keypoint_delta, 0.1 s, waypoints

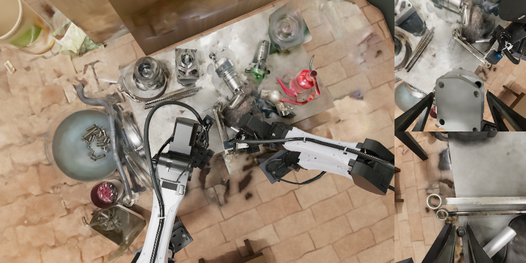R 169 879 65, -41 90 -14, -25 4 97, 16. L -9 684 57, 22 93 30, 81 0 -59, 91. Camera 894, 0 99 14, 100 0 0

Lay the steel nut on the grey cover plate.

R494440498493502524502499493 L490460494505500496498500503
